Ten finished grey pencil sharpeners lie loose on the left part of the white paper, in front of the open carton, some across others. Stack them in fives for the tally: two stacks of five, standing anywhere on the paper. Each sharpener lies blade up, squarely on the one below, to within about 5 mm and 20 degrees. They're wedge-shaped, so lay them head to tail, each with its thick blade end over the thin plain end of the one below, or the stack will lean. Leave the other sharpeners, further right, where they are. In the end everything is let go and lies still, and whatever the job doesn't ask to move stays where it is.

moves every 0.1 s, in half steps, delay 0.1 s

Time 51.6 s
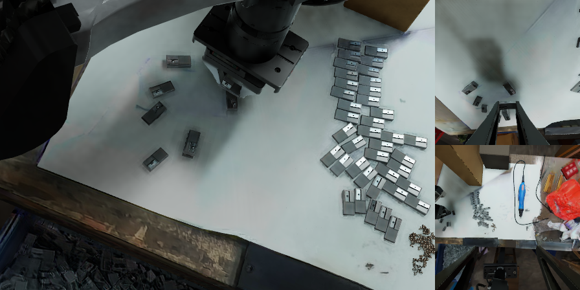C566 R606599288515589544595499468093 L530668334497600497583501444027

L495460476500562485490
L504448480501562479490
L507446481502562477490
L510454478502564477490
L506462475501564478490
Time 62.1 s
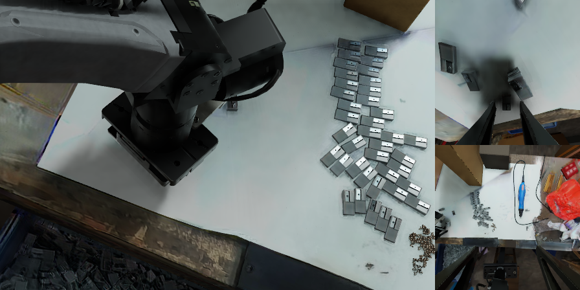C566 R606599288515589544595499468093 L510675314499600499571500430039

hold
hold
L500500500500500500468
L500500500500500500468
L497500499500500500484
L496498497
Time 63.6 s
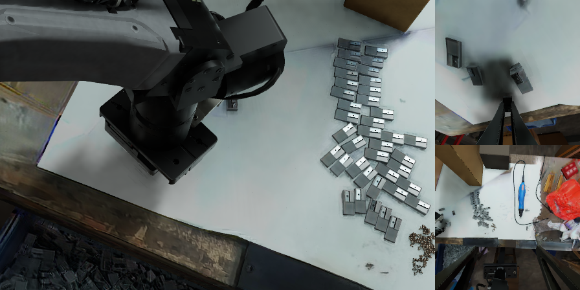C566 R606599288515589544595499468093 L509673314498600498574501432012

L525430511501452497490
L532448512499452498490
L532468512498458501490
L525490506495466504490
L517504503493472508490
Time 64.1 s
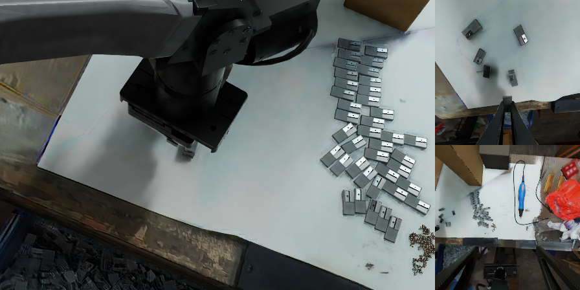C566 R606599288515589544595499468093 L516662317503600501588498453012

L511504499494480507490
L513500500495480504490
L513502500496478502490
L517504503496474502490
L516508501495472503490
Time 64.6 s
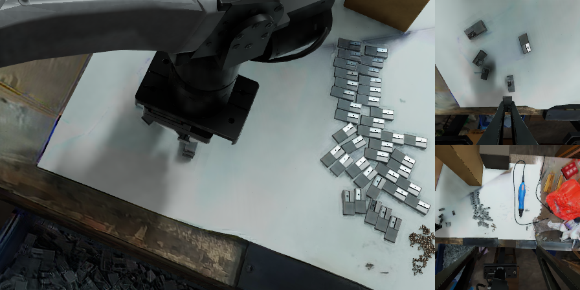C566 R606599288515589544595499468093 L518664318500600500594500465012

L515506500496480502490
L510502498496486502490
L506498495496492502490
L505498497
L505498497
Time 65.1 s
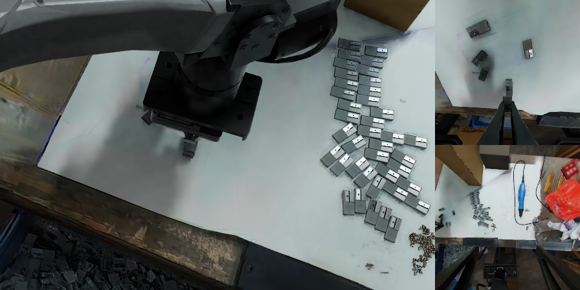C566 R606599288515589544595499468093 L519665319500600500597500475012

L505498497
L505500496
L500500496
L498500496
hold
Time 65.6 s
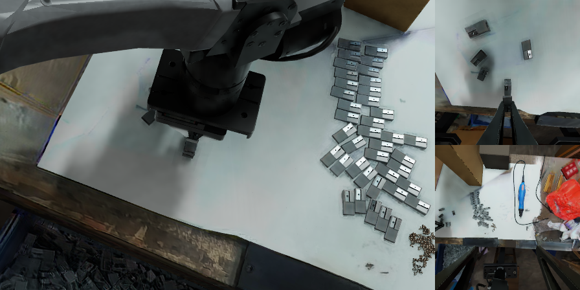C566 R606599288515589544595499468093 L520665319499600499597500476012

hold
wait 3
L501508502
L502514504500502500490
L502514504
L502518504
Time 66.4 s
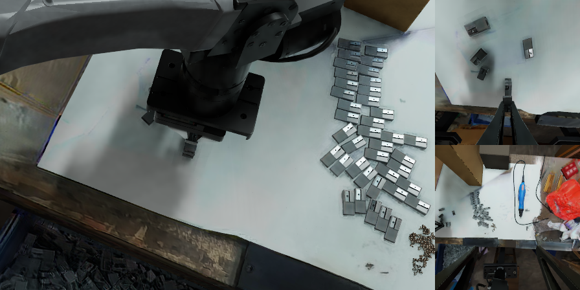C566 R606599288515589544595499468093 L520665319499600498597501476012

L504518505
L504516505501504497490
L501520502
L501520502
L498520501
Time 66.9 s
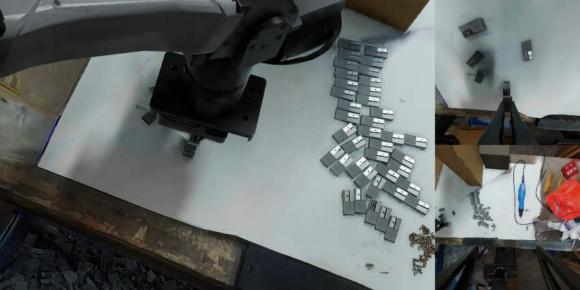C566 R606599288515589544595499468093 L521667319499600498597500476012

L496520500
L496518500
L496516500
L497514499
L496514500
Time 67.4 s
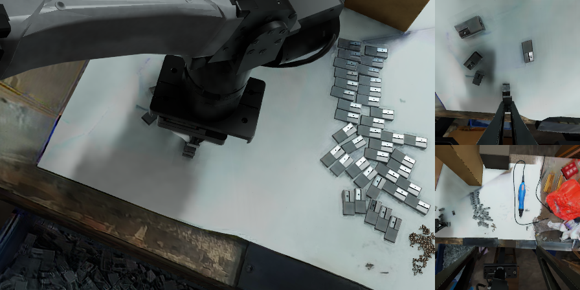C566 R606599288515589544595499468093 L521668319499600498597500476011

L496514500
L496512500
L496508500
L498506501
hold
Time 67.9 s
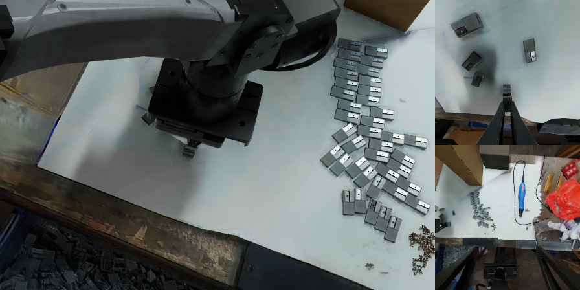C566 R606599288515589544595499468093 L520670319499600498597500475011

hold
hold
hold
hold
L498498501500500500514
L498498501500500500513
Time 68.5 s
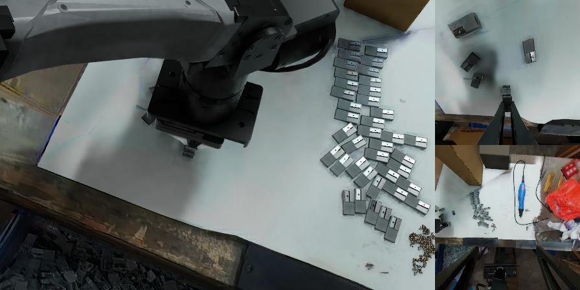C566 R606599288515589544595499468093 L521670319499600498597500475012

L498500501500500500511
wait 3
L502486499
L502476499
L502462499
L503450501
L505434502501512497500
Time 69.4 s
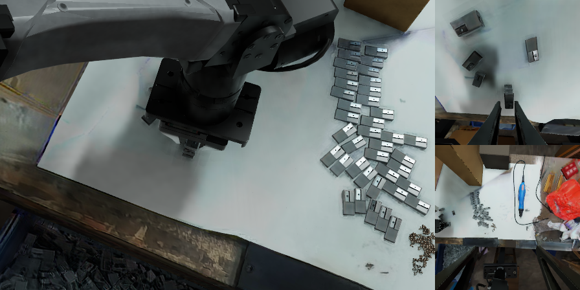C566 R606599288515589544595499468093 L520669319498600497597501475023

L503426501501524497500
L486426509502534499500
L473428517502538499500
L451446536502540499500
L443458549503540496500
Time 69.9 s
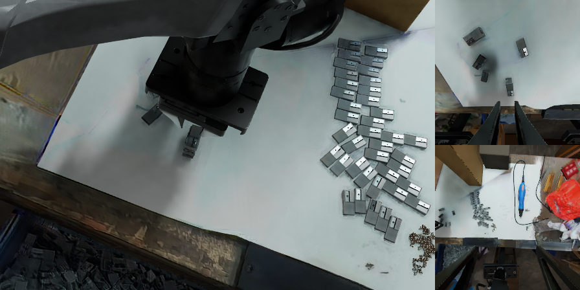C566 R606599288515589544595499468093 L519662321497600497592501460023

L454466539504532494500
L470492525505530496500
L491508513506528493500
L498516510507526492500
L503510512507522492500
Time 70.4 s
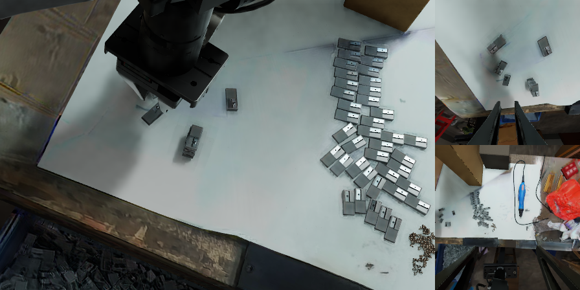C566 R606599288515589544595499468093 L509665327495600495583501444023

L508502516508518489500
L510496517508516489500
L507498515507516492500
L508496512507516492500
L507498510507516492500
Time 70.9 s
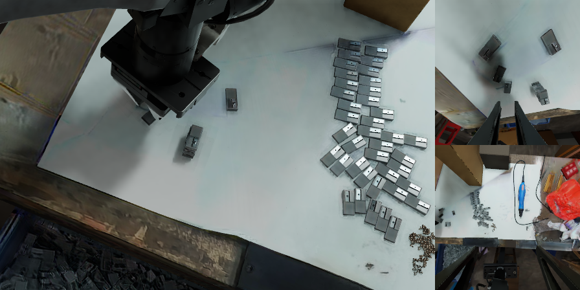C566 R606599288515589544595499468093 L509669328497600496578500437023

L506500508506516495500
L506498508506512495500
L509490509506508495500
L506490508506504495500
L506488508505504496500
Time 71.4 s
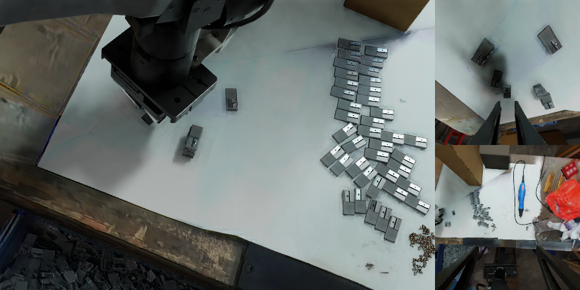C566 R606599288515589544595499468093 L509671328498600496573499431023

L503488507505502497500
L503486507505502497500
L505486506505500497500
L505486506505500496500
L504486505
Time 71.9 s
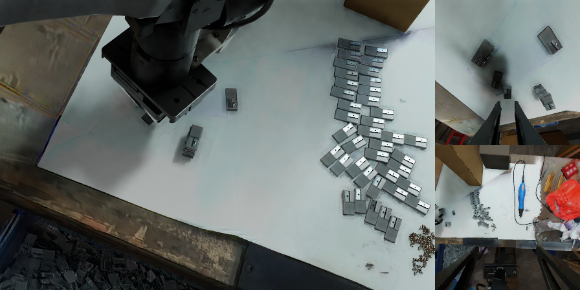C566 R606599288515589544595499468093 L509671328498600497572500430023

L504486505
L504488503
L501492502
hold
hold
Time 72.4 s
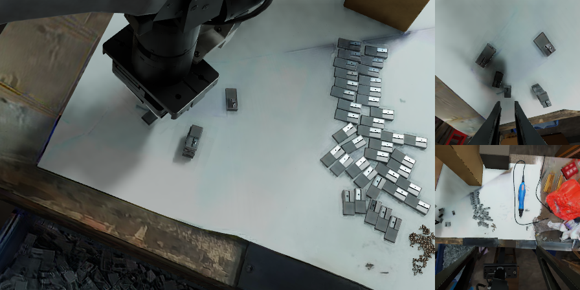C566 R606599288515589544595499468093 L510669329500600499572499430023

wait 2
L500510500
L499518498
L499522498
L500524500
L503524501
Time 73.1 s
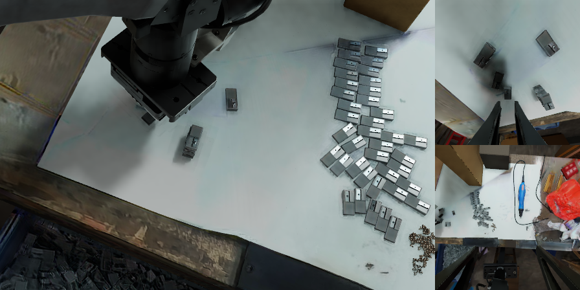C566 R606599288515589544595499468093 L509671329500600499572499430023

L503520501
L500522500
L499524498
L497526499
L497526499
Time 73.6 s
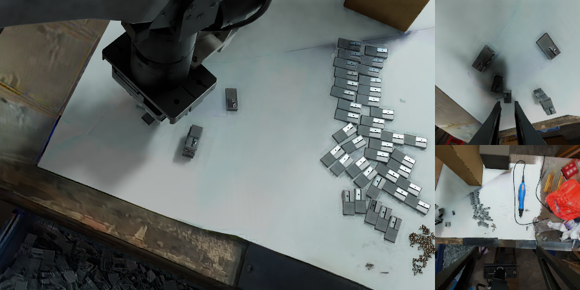C566 R606599288515589544595499468093 L510672329501600500572499430023

L497522499
L496524497
L496522497
L496522495498500505500
L496520497498500505500
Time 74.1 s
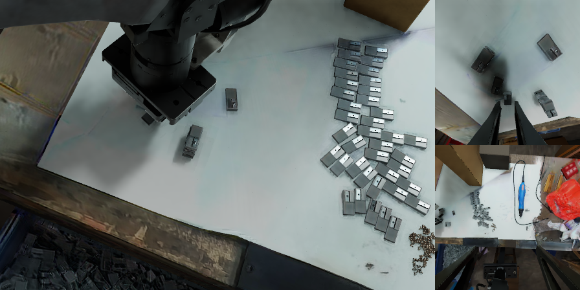C566 R606599288515589544595499468093 L510673330502600500572499431023

L496520497496500506500
L496520495495500504500
L498518496
L498512496
L501506497
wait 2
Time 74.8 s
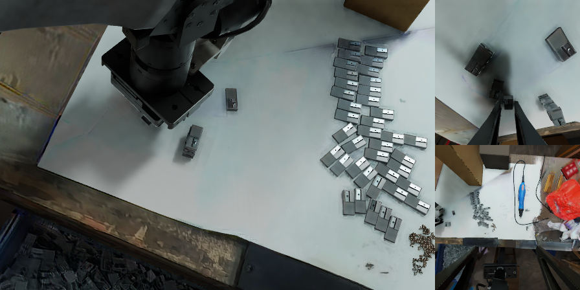C566 R606599288515589544595499468093 L509675329500600499572500431023

hold
L502498499500500500483
L502498499500500500483
L502500499500500500493
L500498500
L500498500
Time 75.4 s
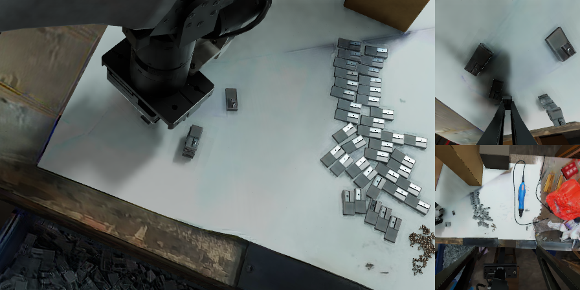C566 R606599288515589544595499468093 L510675329500600499572500431011

L500500500
L500488500
L500478500
L500464500500516500490
L500454500500534500490
L502454510501548502490
L505456520501556502490
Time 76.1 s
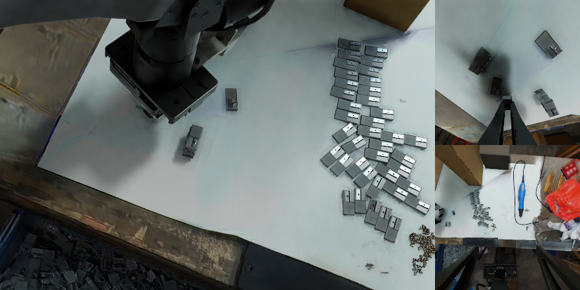C566 R606599288515589544595499468093 L510672330499600499566499425011

L511468539501558502490
L508488549500556504490
L499502540498544505490
L493506532497540508490
L495500527498538505490
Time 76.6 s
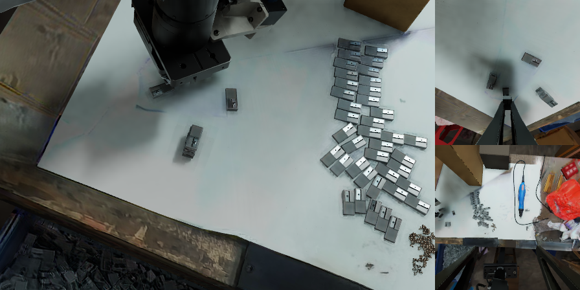C566 R606599288515589544595499468093 L514668338500600499539499408011

L503496530499534503490
L501496526499530503490
L497498517500522504490
L495498513500522504490
L495498513500524504490
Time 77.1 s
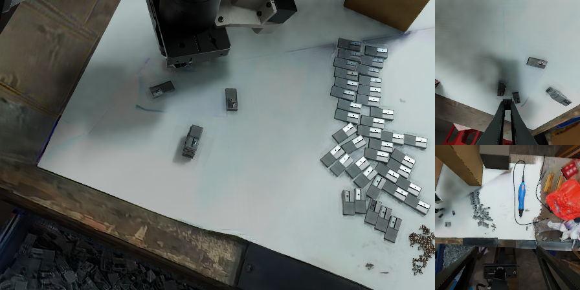C566 R606599288515589544595499468093 L516667343500600500524500403012

L499498516499526503490
L498500519499528503490
L496500515499524503490
L493500510499516503490
L493498503499510503490
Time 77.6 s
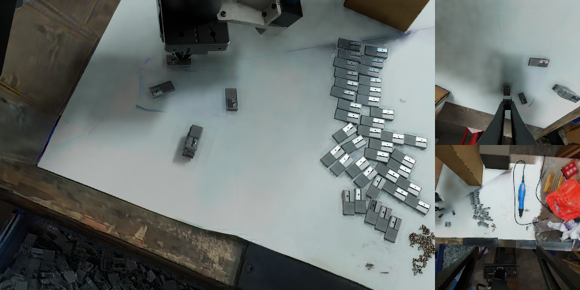C566 R606599288515589544595499468093 L518668346499600500510500401012

L494498501
L495498503
L495498503
L495498503
L495498503
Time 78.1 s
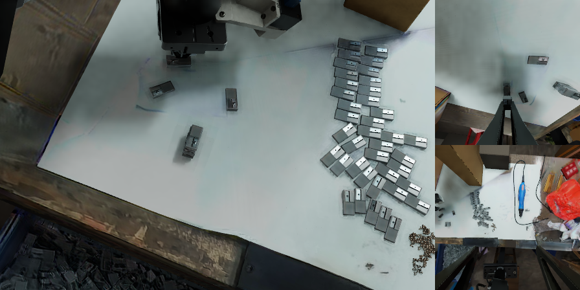C566 R606599288515589544595499468093 L517667346499600500507500400012

L496500502
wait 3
L500506500
L500512500
L502518499
L502524499
L500524500
L500526500498500501490
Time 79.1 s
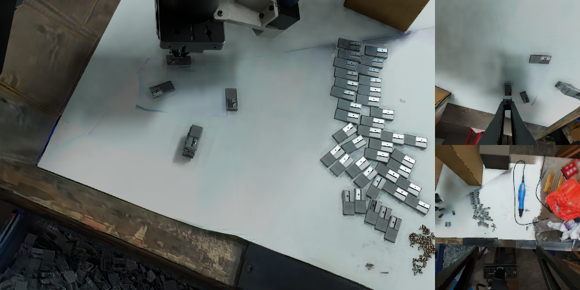C566 R606599288515589544595499468093 L517668346498600500507500400012

L502524499
L500524500
L500522500
L500518500
L499518498
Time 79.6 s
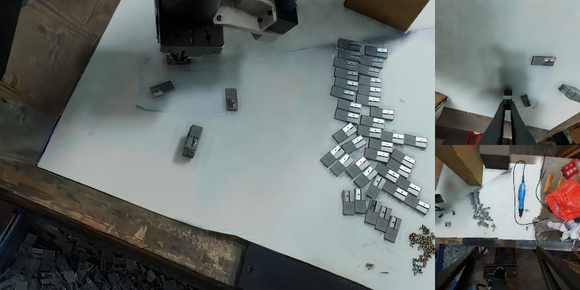C566 R606599288515589544595499468093 L517670346498600500507500400012

L499516498
L499516498
L499514498
L499514498
L499512498
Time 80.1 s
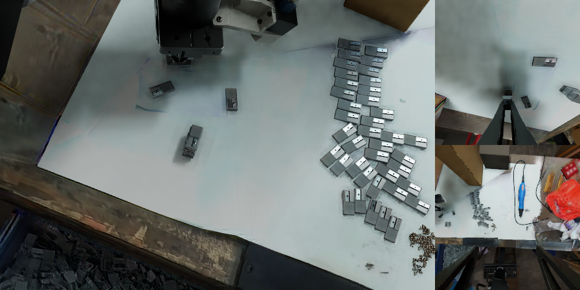C566 R606599288515589544595499468093 L517671347498600500507500400012

L499508498
L502504499
hold
hold
hold
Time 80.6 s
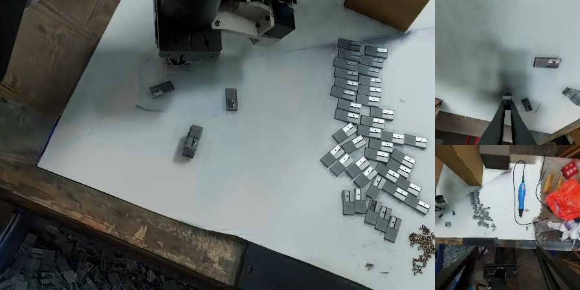C566 R606599288515589544595499468093 L517672346498600499507500400012

L500500500498500501514
L500500500498500501513
L500498500498498501511
L502492499
L503490501
L503490501
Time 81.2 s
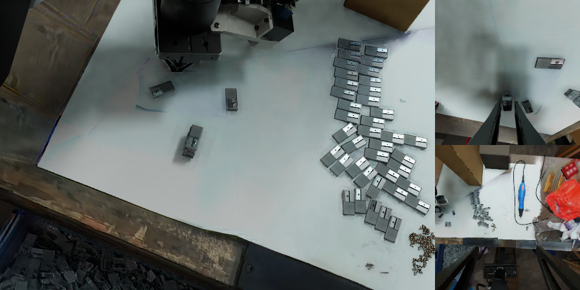C566 R606599288515589544595499468093 L517673346497600499507499400024

L501484497
L499476498
L499460498500490500500
L499444498502482499500
L492448488500474500500
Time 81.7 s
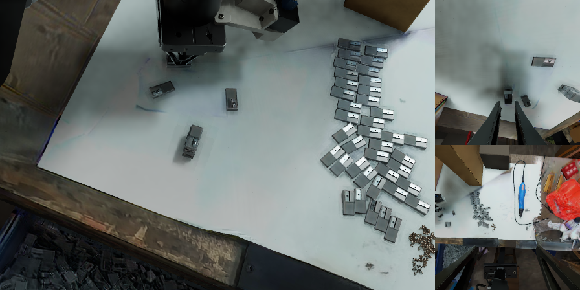C566 R606599288515589544595499468093 L517669347498600499508499400024

L485454478500470500500
L479464464500466500500
L476466454503466496500
L483474455506468493500
L498482468508470489500
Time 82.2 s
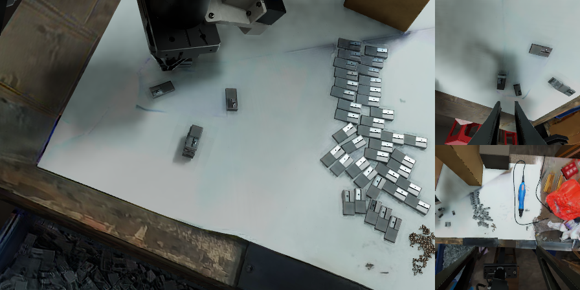C566 R606599288515589544595499468093 L512667342494600495525497403024

L510490478510476489500
L512492488510482489500
L511492495508484489500
L513488500510486489500
L513488500510486489500
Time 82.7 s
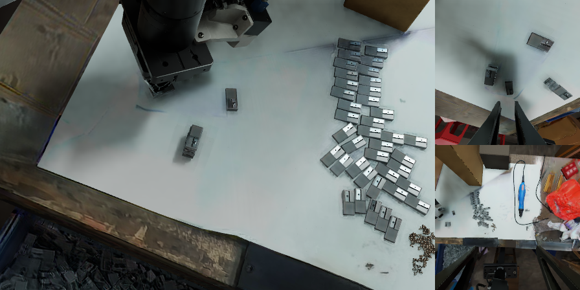C566 R606599288515589544595499468093 L510669337495600495537498407024

L511490499508486489500
L513492499509488491500
L513488499509488491500
L511484499507492492500
L511480499507494492500
